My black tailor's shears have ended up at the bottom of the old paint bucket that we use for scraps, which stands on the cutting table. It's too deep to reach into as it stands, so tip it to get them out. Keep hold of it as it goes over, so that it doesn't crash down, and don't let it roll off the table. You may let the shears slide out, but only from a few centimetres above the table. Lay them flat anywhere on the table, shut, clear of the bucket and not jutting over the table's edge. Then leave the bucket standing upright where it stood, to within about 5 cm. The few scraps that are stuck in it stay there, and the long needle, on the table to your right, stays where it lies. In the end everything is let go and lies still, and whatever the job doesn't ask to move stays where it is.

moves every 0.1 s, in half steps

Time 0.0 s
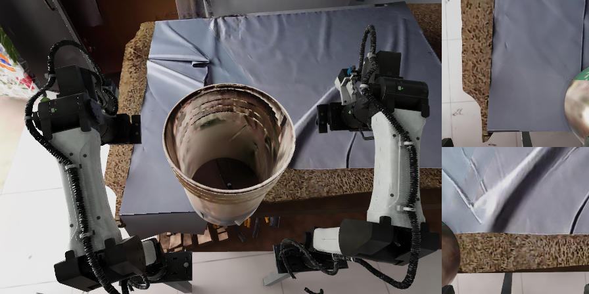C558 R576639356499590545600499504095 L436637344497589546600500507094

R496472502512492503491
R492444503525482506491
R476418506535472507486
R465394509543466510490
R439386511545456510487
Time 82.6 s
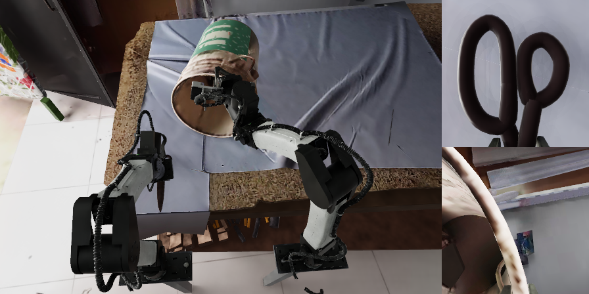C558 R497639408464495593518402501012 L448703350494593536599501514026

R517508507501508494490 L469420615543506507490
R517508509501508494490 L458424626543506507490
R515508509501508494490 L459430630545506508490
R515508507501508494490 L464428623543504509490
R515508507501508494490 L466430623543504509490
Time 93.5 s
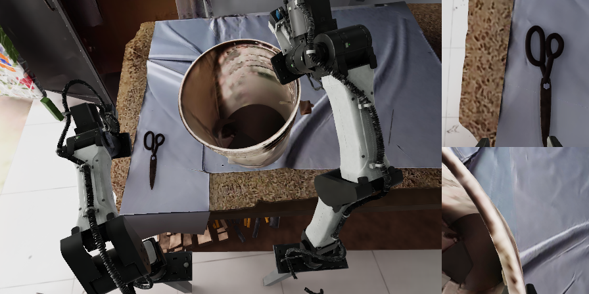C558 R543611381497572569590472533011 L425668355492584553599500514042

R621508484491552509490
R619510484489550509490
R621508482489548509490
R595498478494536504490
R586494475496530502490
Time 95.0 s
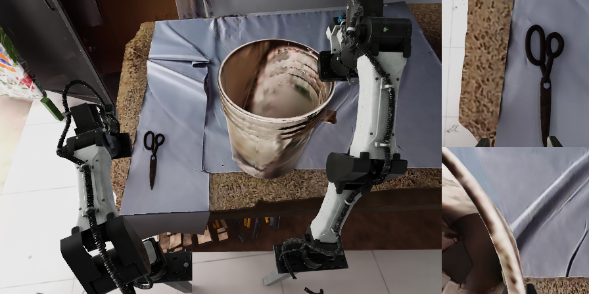C558 R572624385501586552600497503011 L425668355492585553599500514042

R540470477507512491490
R536468475507512489490
R530464473509512489490
R528464472509512487490
R530464471509512487490
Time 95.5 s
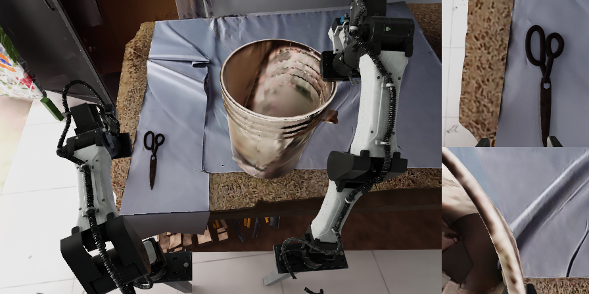C558 R573625386500586551600498503011 L425668355492584553599500514042

R530464471509512487490
R526464472509510489490
R526466472509510489490
R524466474509510489490
R522470476507508491490
R513478487508506495490
R500490500
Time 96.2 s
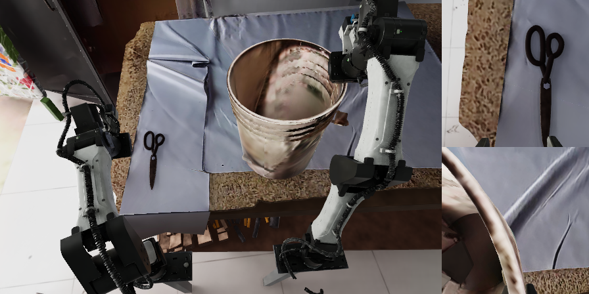C558 R579621381509584553600491497011 L425668355492584553599500514042

R489498511
R485502515502496506490
R485504517502496506490
R485502515502496506490
R487502515502496506490
R489502515
R489502515
R489502515
R489502515
R499506514503498512490
R507512513503498518490
R513518511504496526490
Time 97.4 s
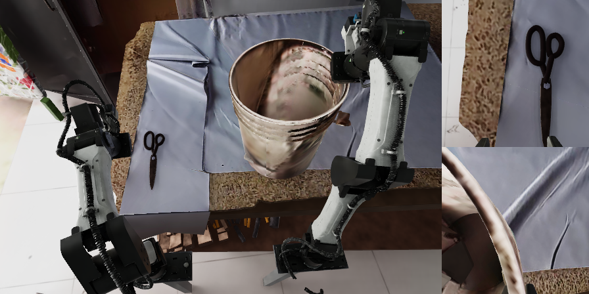C558 R580622381508585553600493496011 L425668355492584553599500514042

R515520507505494534490
R489508491507490532490
R460494475510484529490
R422480458510482523490
R395476446510480519490
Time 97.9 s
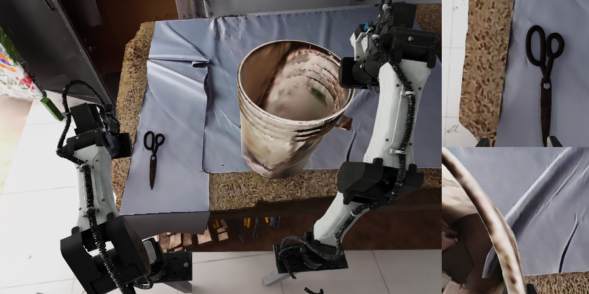C558 R584626382501584554600501496011 L425668355492584553599500514042

R400476450506482520490
R393480439502486522490
R396484432498490520490
R420482436500498520490
R418478433501498518490
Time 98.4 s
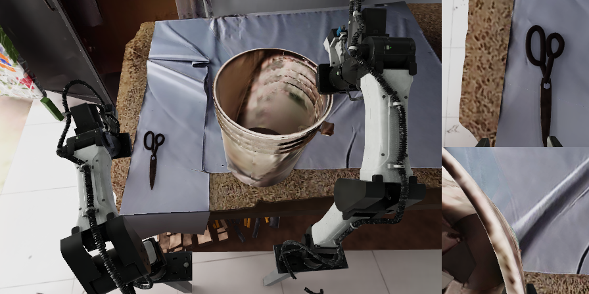C558 R567626376494584554600502508011 L425668355492584553599500514042

R418478431502500520490
R435478439501504518490
R427478440502502520490
R421480440502502520490
R437482447502504520490
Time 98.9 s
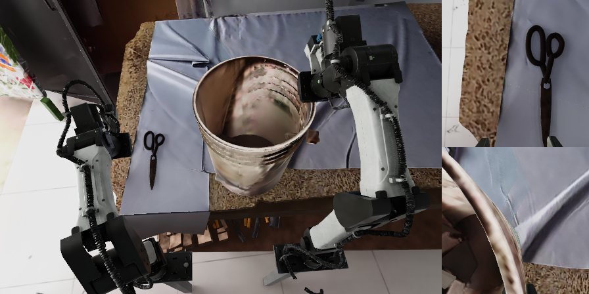C558 R554625370492584553599502512011 L425668355492584553599500514042

R429482444502502520490
R427482442502502520490
R444478450505506518490
R445478440503504518490
R451482438503504516490
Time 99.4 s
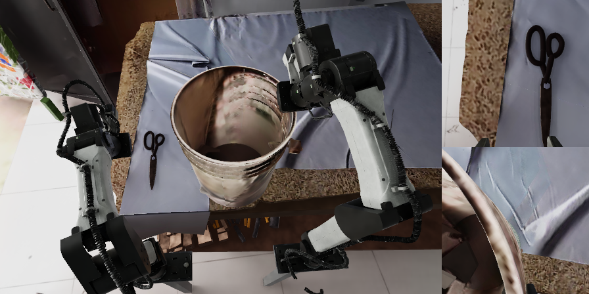C558 R541626363488585552598503517011 L425668355492584553599500514042

R461478441505506516490
R475490442503506512490
R484504449497506512490
R492510456495508510490
R499510464497508506490
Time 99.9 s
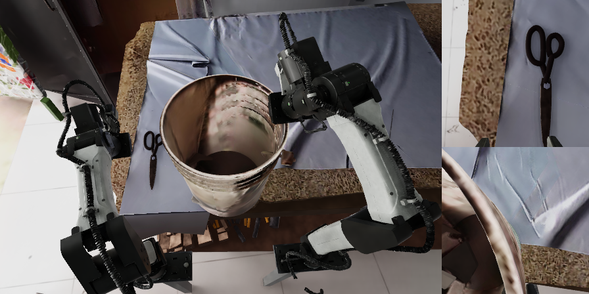C558 R537627356487585551598504517011 L425668355492584553599500514042

R500508470498506504490
R504508472
R504512474496502500490
R506516473496502498490
R508520471494502497490
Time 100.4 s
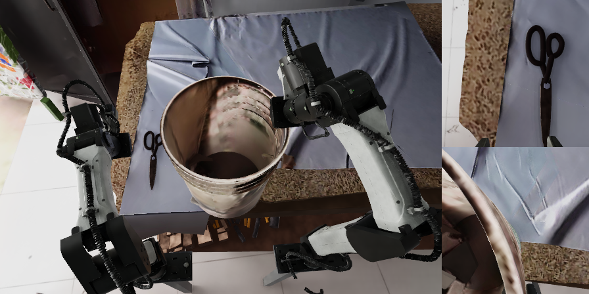C558 R538627353488584553599505515011 L425668355492584553599500514042

R508522471492502495490
R506522475492500495490
R504522480490500495490
R504524480490500495490
R504524480490500495490
R504524480490500495490
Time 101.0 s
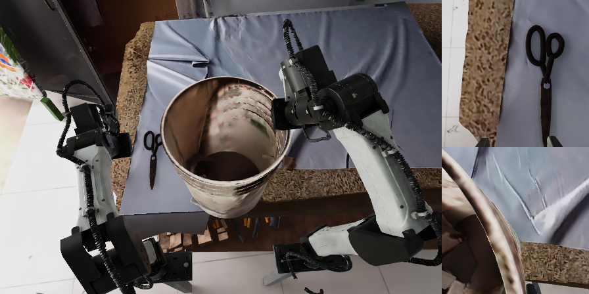C558 R538627352488583554599505515011 L425668355492584553599500514042

R504524480490500495490
R503524484490500495490
R501524488489500493490
R501524490487498493490
R501524490488498495490
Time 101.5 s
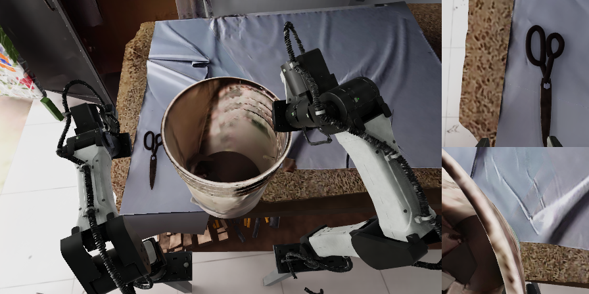C558 R539627351489583555599504514011 L425668355492584553599500514042

R501524490488498495490
R499522490488498495490
R499522490488496495490
R499520488488496495490
R499520488488496495490
R499520488488496495490
R499520488488496495490
R499520488488496495490
R499520488488496495490
R499520488488496495490
R499520488488496495490
R499520488488496495540
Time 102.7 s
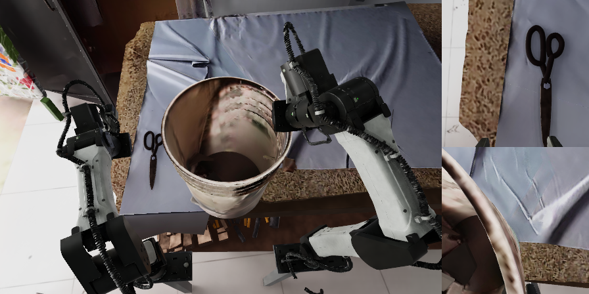C558 R538627351488583555599505513016 L425668355492584553599500514042

R499520488488496495540
R503518492489496493531
R524512502497504488500
R529502506501506488500
R527498506505504488500
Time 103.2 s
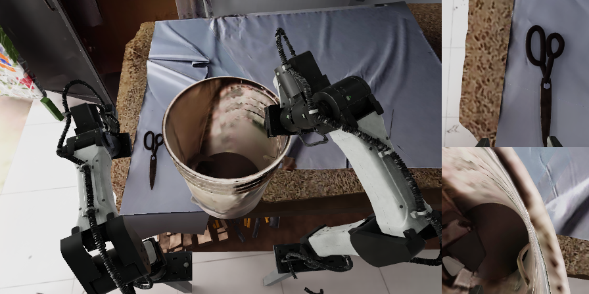C558 R535630348484587547598508517052 L425668355492584553599500514042

R523496506505504492500
R519494508507504491500
R515468513516504495506
R509446517524502500506
R503410516537502505500
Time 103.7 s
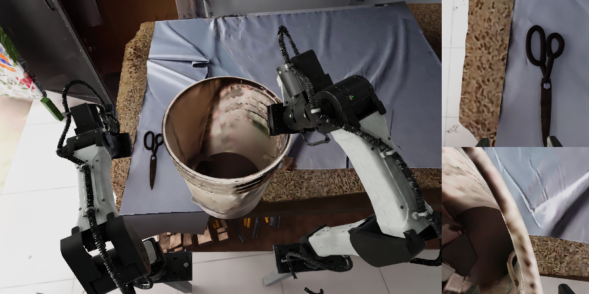C558 R538628350489585552599504515058 L425668355492584553599500514042

R499384514545502508500
R497362512551502510500
R495354510553502510500
R495394508539502507500
R497444508522502502500
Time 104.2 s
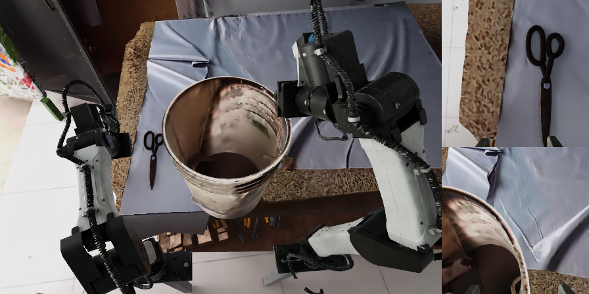C558 R538606351486567573599505515058 L425668355492584553599500514042

R497482508508500499500
R493488507
R490488505
R492486503506498503500
R494484502506498503500
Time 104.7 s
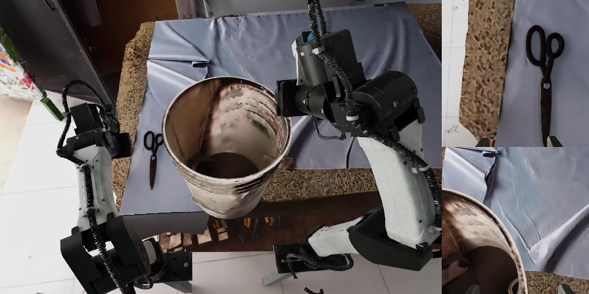C558 R538606352487567573599503515058 L425668355492584553599500514042

R494484502506498503500
R494486502506500503500
R494492504
R496494504
R499494506
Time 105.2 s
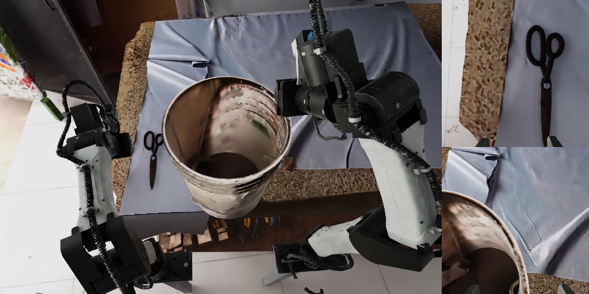C558 R538604351486565574599503516058 L425668355492584553599500514042

R498496504
R498498504
hold
hold
hold
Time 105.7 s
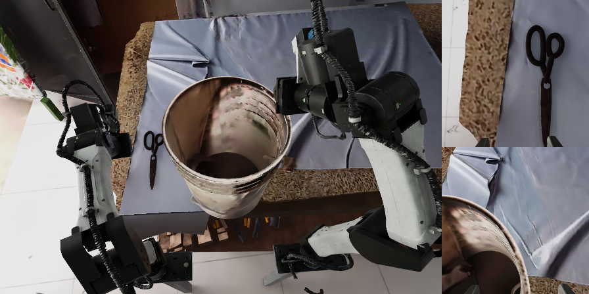C558 R538603352486564575599504515058 L425668355492584553599500514042

hold
R502504498
hold
hold
hold
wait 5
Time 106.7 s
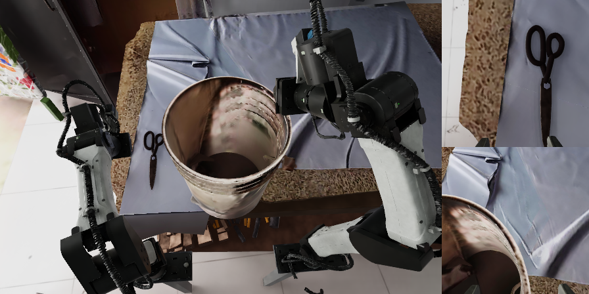C558 R537604352486564575599504515058 L425668355492584553599500514042

hold
hold
hold
hold
hold
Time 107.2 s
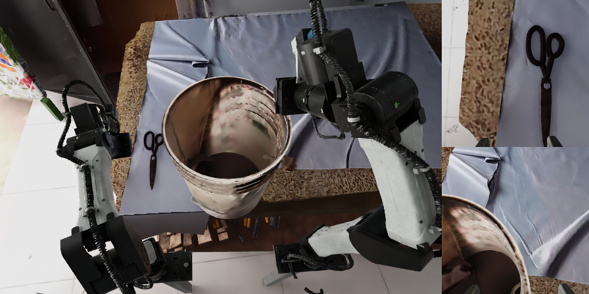C558 R537604352486564575599504515058 L425668355492584553599500514042

hold
hold
hold
hold
hold
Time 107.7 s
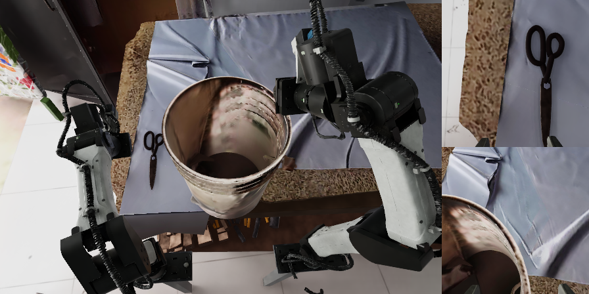C558 R537604352486564575599504515058 L425668355492584553599500514042

done
